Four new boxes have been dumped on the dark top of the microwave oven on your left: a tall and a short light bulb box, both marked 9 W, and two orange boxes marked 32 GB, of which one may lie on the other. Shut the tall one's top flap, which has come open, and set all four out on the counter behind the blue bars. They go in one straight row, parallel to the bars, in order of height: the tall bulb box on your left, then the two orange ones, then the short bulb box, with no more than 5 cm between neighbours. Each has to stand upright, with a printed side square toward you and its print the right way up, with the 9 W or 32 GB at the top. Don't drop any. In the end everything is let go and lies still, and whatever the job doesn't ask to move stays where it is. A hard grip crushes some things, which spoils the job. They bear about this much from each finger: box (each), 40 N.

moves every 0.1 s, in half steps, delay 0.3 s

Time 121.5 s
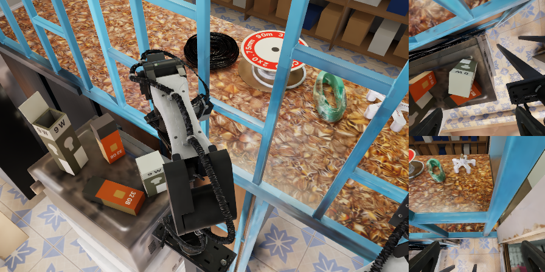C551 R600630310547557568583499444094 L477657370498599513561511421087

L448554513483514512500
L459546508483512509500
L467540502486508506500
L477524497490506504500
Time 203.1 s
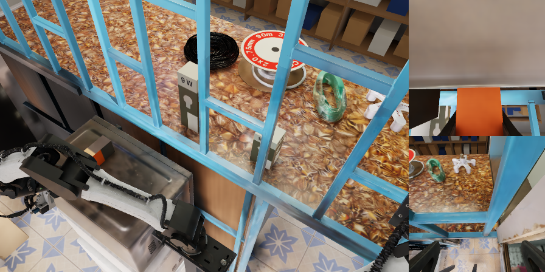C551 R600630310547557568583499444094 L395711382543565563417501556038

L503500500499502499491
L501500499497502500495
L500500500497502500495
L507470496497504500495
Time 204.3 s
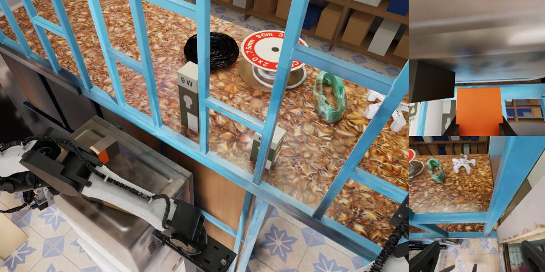C551 R600630310547557568583499444094 L400701380546568557424497565033

L558374509509540548500
L559372508511540549500
L564372506511540552500
L565374505511540552500
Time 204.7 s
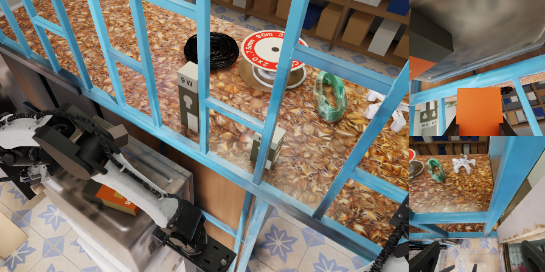C551 R600630310547557568583499444094 L408683382542575552440480578033

L568378505511540552500
L571382505513536549500
L574386505515534548500
L578386503515532548500
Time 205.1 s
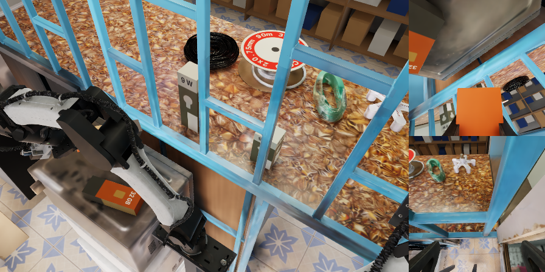C551 R600630310547557568583499444094 L417669383537580548459468585033

L578386503516532549500
L552416501513522538500
L525446500510514527500
L503474500507506518500
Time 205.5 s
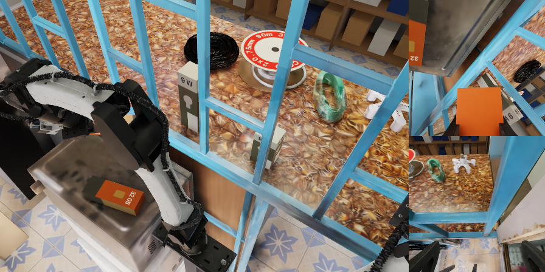C551 R600630310547557568583499444094 L431652384528584546484457589033

L496484501506504514500
L494482503506502514500
L493478504507502515500
L493478504506502514500
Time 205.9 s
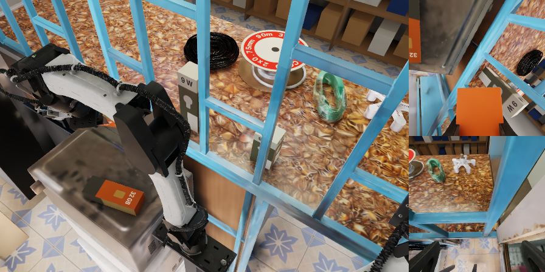C551 R600630310547557568583499444094 L437646384524585547494453588033

L493480504507502513500
L493482507506500511500
L493488507506500508500
L494494506503500506500
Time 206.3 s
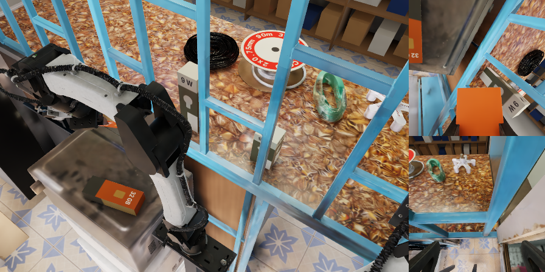C551 R600630310547557568583499444094 L437645383523586546496453588033

L494498506
L496500504
hold
hold
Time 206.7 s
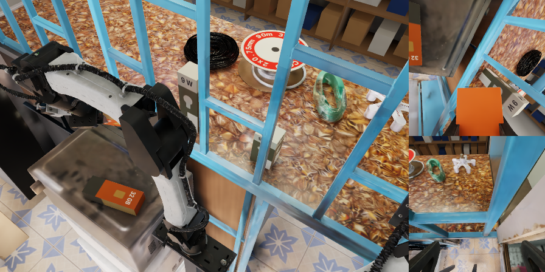C551 R600630310547557568583499444094 L437644383520585548498452587033

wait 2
L513488496500508508500
L527474493500514517500
L551454488503524528500
L569438484506530537500
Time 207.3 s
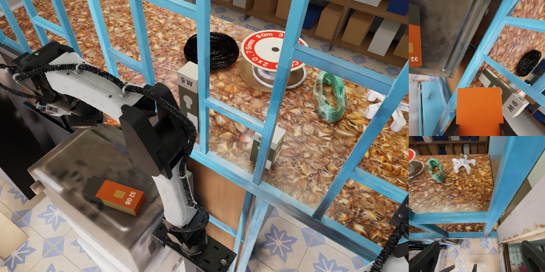C551 R600630310547557568583499444094 L437644384520586548498451587033

L580432478506532540500
L583440475505532538500
L583452472503530534500
L582460471499530533500
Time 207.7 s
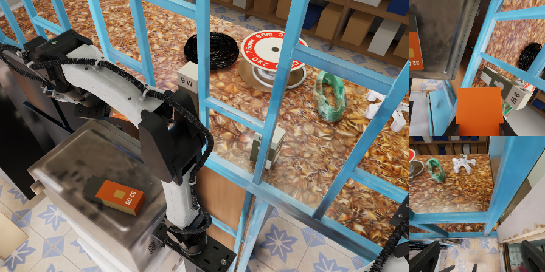C551 R600630310547557568583499444094 L443637384513586549513450585033

L579462468500530534500
L576462468502528535500
L570460468505528535500
L567458468506528537500
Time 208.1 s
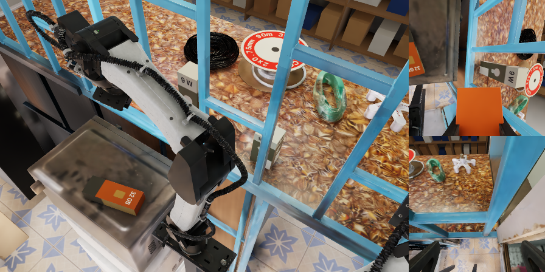C551 R600630310547557568583499444094 L459623381502584555541450576033

L560458470506528537500
L555452472509526539500
L551448477513526538500
L548446482516528538500
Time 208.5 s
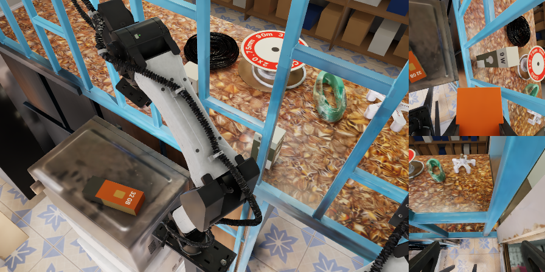C551 R600630310547557568583499444094 L473616376497580560563455564033

L545446491516528535500
L542446502517528534500
L544450515517528531500
L544452523519528529500
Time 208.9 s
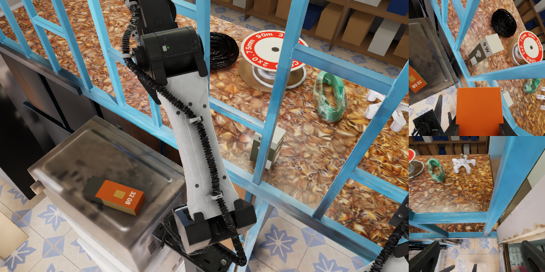C551 R600630310547557568583499444094 L484609373497575566579461548033

L547454535522526527500
L547452546524524524500
L530460549521512518500
L533460566520508514500
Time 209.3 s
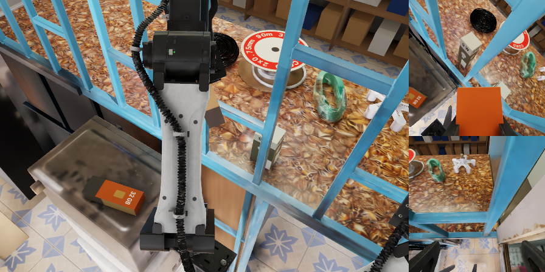C551 R600630310547557568583499444094 L497602371505569572594472520033

L542462574520510511500
L559460580523516511500
L540464567520510508500
L539470574518504504500
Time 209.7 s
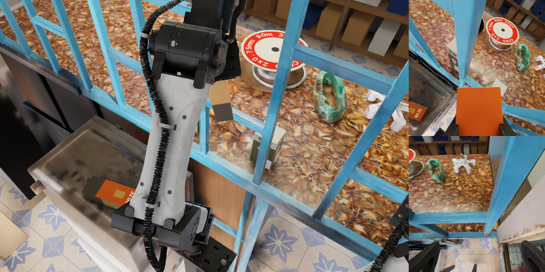C551 R600630310547557568583499444094 L504599374511567574598479504033

L538476584516500501500
L548478594516502498500
L538478582514500497500
L534490586511494494500
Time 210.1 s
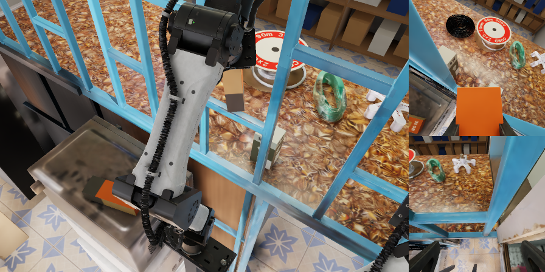C551 R600630310547557568583499444094 L512599381515567573598483495033

L532498587508490491500
L537506597506484489500
L529502584506486489500
L525514580503480489500
